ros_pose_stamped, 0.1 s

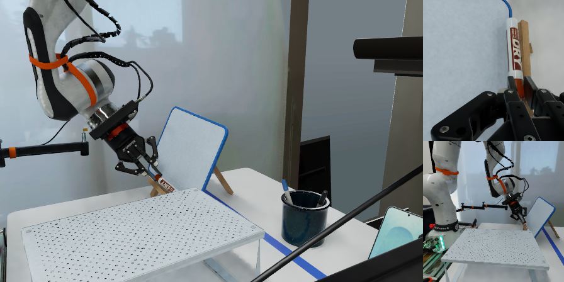R 435 203 94, 48 -56 -68, -82 -1 -57, 16. Camera 156 -612 404, 46 85 -25, 88 -48 0
pose: {position: {x: 0.4352, y: 0.2031, z: 0.0943}, orientation: {x: -0.587, y: 0.702, z: -0.402, w: 0.002}}
gripper: {position: 0.0157}

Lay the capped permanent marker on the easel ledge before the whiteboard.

pose: {position: {x: 0.4385, y: 0.2067, z: 0.0889}, orientation: {x: -0.591, y: 0.702, z: -0.397, w: 0.001}}
gripper: {position: 0.0000}
